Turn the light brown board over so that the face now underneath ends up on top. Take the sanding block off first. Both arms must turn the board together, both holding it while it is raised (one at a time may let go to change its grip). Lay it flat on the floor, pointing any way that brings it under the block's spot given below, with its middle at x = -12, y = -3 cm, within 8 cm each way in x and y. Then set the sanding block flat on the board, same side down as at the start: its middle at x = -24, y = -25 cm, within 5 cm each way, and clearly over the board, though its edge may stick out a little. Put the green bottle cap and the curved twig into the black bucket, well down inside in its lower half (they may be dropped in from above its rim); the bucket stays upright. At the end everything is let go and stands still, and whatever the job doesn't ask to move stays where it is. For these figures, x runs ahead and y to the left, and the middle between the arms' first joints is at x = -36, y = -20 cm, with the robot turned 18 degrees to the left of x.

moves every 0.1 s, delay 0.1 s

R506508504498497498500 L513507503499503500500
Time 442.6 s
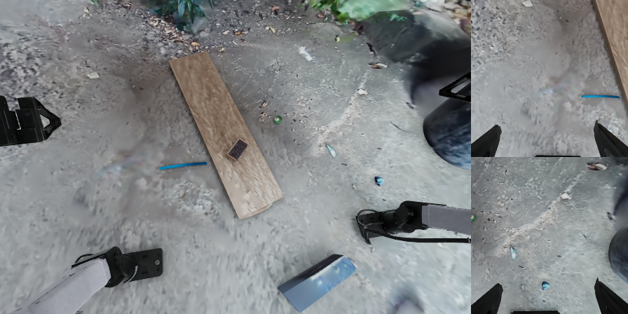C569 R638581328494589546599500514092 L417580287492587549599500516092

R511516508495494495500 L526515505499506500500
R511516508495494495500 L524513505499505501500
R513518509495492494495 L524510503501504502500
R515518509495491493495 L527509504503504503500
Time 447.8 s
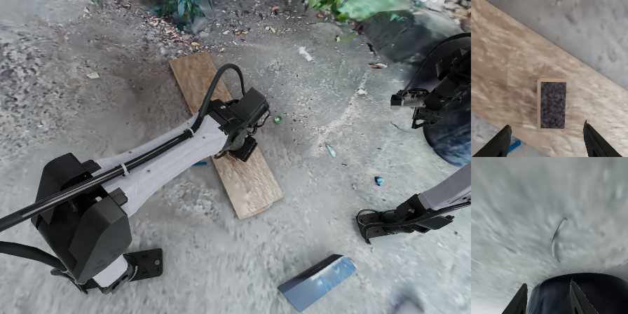C569 R676644344525596486547501588041 L511636309517595528583501444071

L503499501
hold
hold
hold
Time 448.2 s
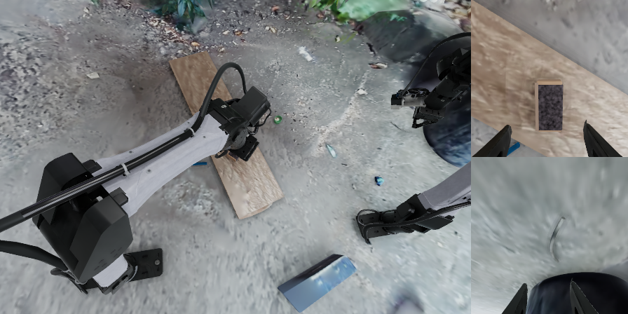C569 R676644345525596486547501588041 L512636309518594528582501443071

hold
R501510500500502500500 L500505501
R502520500500504500500 L500511501
R502531498499506500500 L499518499
R501536492497507501500 L496523496
R499534488496506502500 L493525492496500503500
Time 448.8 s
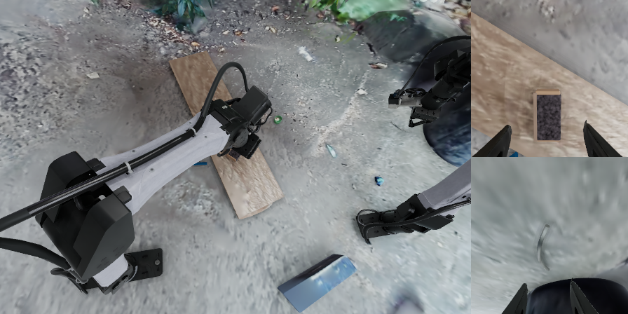C569 R678649348526596489549497587041 L514637311521593531582500443071

R497525487496505502500 L492529491496500504500
R496517489497503501500 L493528492497499504500
R495512490497502501500 L492528491496499504500
R495511490497502501500 L491526491496499504500
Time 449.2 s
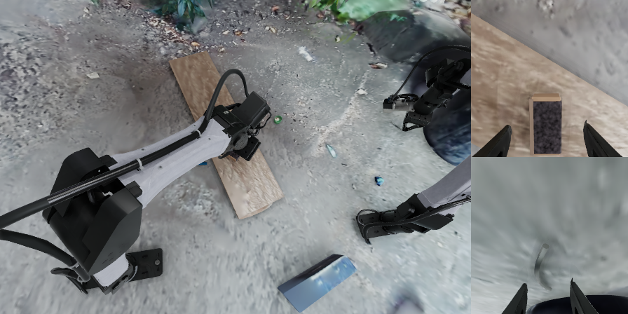C569 R679655348525596487552498585041 L515642311521593530582500442071

R495511489497502501500 L491523492497499503500
R495511489497502502500 L491521493497499503500
R495511489496502502500 L490521492497499503500
R495510490496502502500 L490519492497499503500
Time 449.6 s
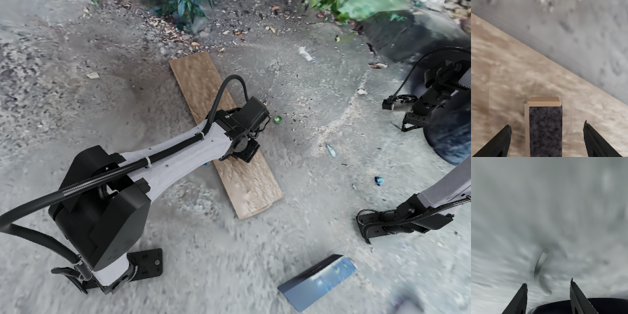C569 R678656348525596487552498585041 L515645311522593531582500442071

R495510490497502501500 L490519491496499504500
R496509491497501501500 L490519492496499504500
R496508491498501501495 L491517492497499503495
R495508490497501501495 L491514492497499503495
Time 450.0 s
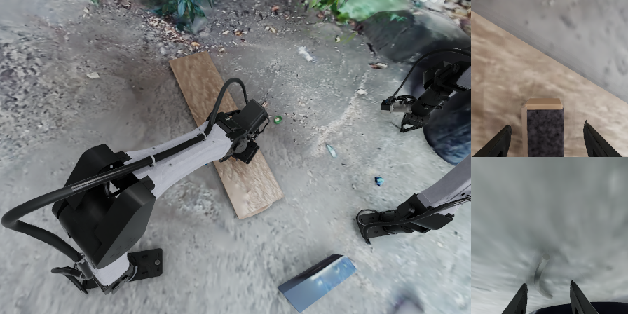C569 R679658348525596487552498585038 L515648311521593530582500442068

R495508489497501501490 L490512492497499503490
R495507489497501502490 L490511492497499503490
R494508489497501502490 L490511492497499503490
R494508489496501502490 L490511492497499503490
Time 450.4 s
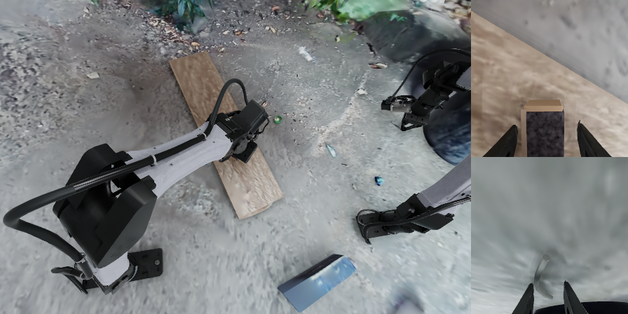C569 R679658348526596487552497585026 L515648311521593530582500442057

R494507489496501502490 L492508494498499502490
R494507489497501502490 L495504497499499501490
R494507490497501502492 L497501499500499501490
R494507491497501502494 L498501499499499500490
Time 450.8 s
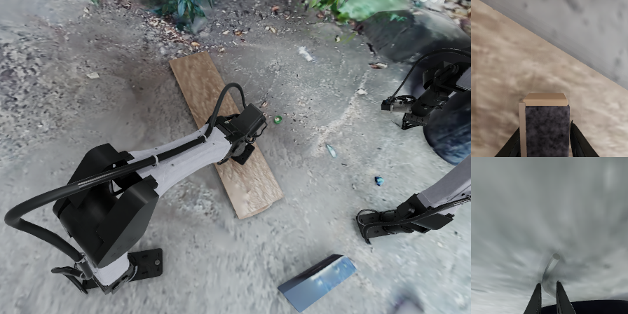C569 R679658348527595488553496585010 L513650310519594529582501443040

R494507492497501503495 L498501499499499500490
R494507493497500503495 L499501499499499500490
R494507494497500503495 L499501498499500500495
R494507493497500503495 L499501498499500500495
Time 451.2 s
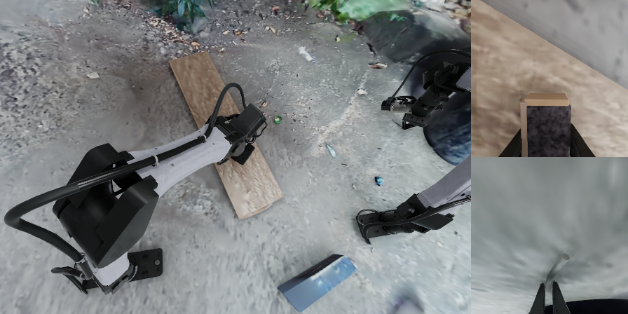C569 R679658347527595487553496585006 L513650310519594529582501443039

R494507493497500503495 L499501499499500500495
R494507493497500503505 L499501498499500500505
R494507494497500503500 L500501498
R494507493497500503500 L500501498
R494507494497500503500
R494507494497500503500
R494507494497500503500
R494507494497500503500
R494507494497500503500
R494507494497500503500
R494507494497500503500
R494507494497500503500
R494507494497500503500
R494507494497500503500
R494501494498501503500 L498494498
R493496494499502504500 L496489498
R485484495502504505500 L491483498
R478472498506506506500 L486478497
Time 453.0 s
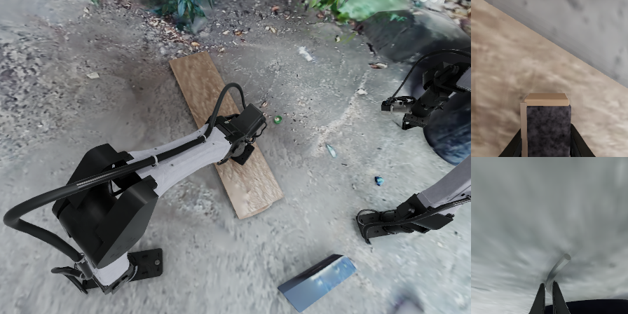C569 R678658345526595485554499584006 L512650308518595526582500443039

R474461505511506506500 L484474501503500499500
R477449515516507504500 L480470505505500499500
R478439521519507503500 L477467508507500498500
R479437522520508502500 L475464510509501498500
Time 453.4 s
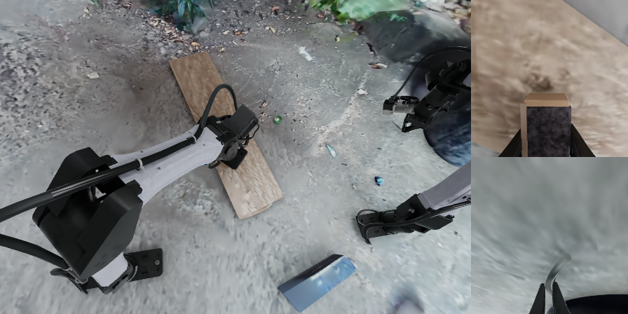C569 R672650342517597485561502579006 L505649303516597520583498444039

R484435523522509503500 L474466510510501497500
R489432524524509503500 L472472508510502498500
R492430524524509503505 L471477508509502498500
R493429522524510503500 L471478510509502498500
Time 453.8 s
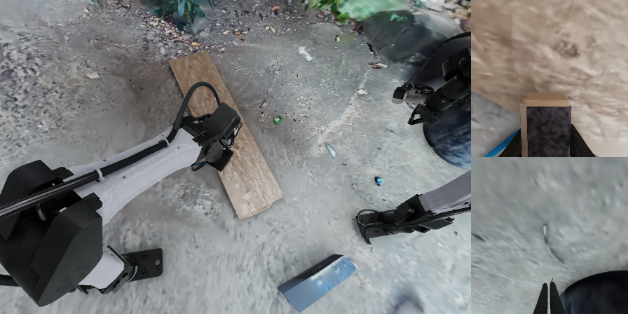C569 R667637343511599495568496573000 L494646300516597520583497445039

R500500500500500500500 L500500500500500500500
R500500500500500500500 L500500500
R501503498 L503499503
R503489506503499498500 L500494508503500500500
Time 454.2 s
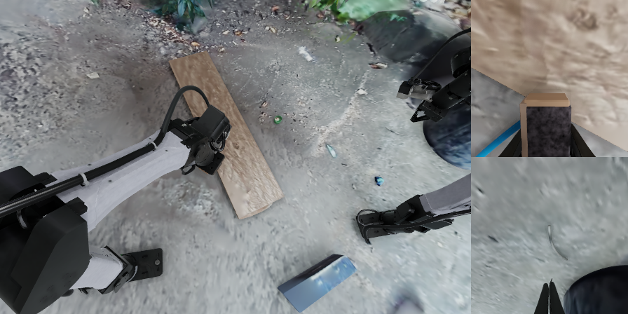C569 R665636342508600494570499571000 L491648296516598515583495445039

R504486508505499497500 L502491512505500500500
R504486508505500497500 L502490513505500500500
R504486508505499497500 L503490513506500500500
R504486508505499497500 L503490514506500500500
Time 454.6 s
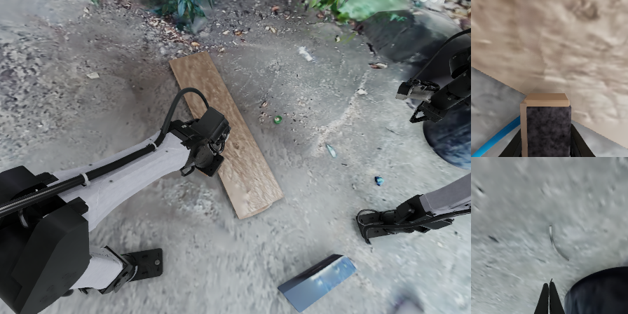C569 R665636342508600494570499571000 L491648296516598514583495445039

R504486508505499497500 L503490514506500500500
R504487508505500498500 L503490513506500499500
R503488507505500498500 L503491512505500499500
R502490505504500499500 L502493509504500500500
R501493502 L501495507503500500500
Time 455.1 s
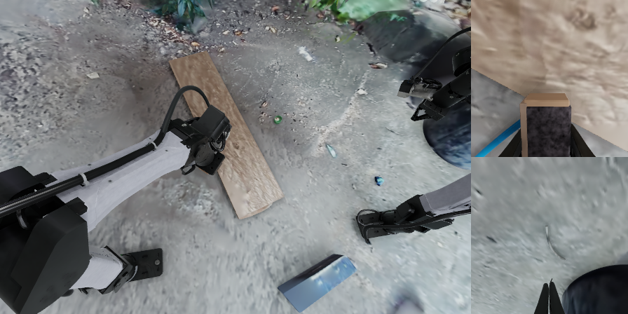C569 R666634343509600497570496571000 L491646298516597517583496445039

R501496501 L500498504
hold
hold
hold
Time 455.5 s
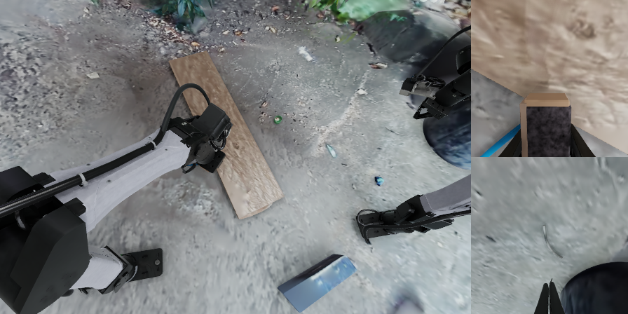C569 R666633344509600498570495571000 L491646299516597519583497445039

R503505500500495500514 L486493498
R505510500500491501510 L473486496
R504511499500491501505 L474486494
R503516496498489502514 L470488488
R502521493497487503514 L465494482497502500500
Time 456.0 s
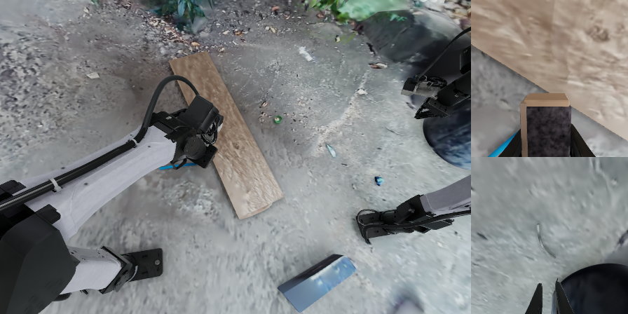C569 R668633345510599502565492575015 L485641302517596523584498446039

R503524492497485504507 L456497479496502501500
R500522492497489504500 L470498482496503500500
R498522493497488505515 L473501482496504499500
R498525494497487505515 L469505480495504499500
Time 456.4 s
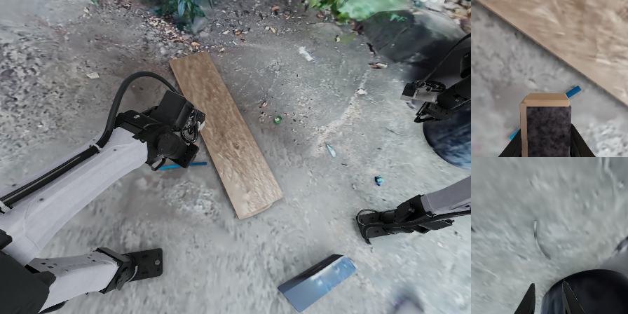C569 R670636345510599504555491583033 L472638300515596524585500447039

R499528493497485506507 L460506478495503499500
R497525492496489505500 L473505481496503498500
R494522492495492505500 L475505481496504498500
R493520493495496505500 L472507479495505498500
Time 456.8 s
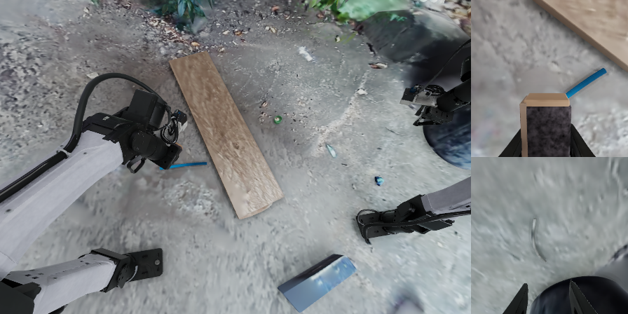C569 R672638344509599506546491589039 L461638299514596524585500448039

R493519493495498505500 L463507478495504498500
R493519493495499505500 L476506481496504498500
R493519493495499505500 L478506481497505497500
R494518494496500504500 L475507480496505496500
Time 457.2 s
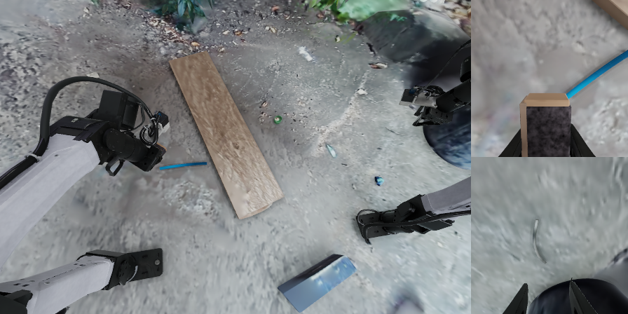C569 R671640344507600504544493590039 L449638297513596523585501448039

R496513496497500503500 L466507479496504497500
R498506498 L480507482496505497500
L482511482497506496500
L481514482497505496500
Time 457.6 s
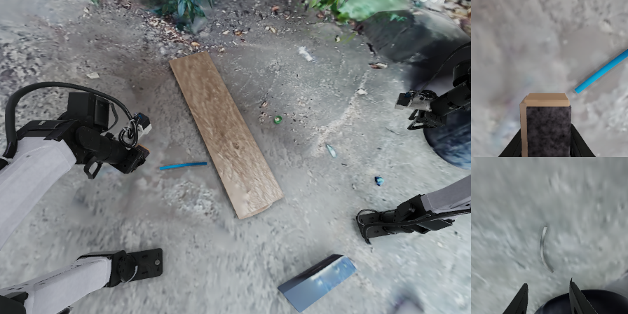C569 R670643343504600502544497590039 L438638295512597523586501448039

L478515481496504496500
L487513485497505496500
L493515487497505495500
L497518487496505495500
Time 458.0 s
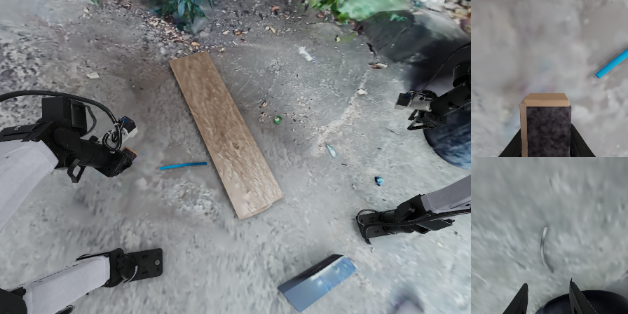C569 R670643343504600502544497590039 L427639293512597523585502447039

L498519487496504495500
L501520487496503494500
L502518487496502494500
L503518487495502494500
